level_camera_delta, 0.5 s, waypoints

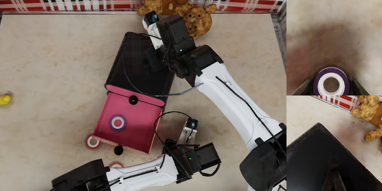R 38 688 423, -34 74 58, 86 0 51, 0. L 136 870 166, 14 87 46, 95 1 -30, 62. Camera 885, 1 93 37, 100 -1 0

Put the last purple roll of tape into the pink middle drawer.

R503514498496501497500 L478457480500500500479
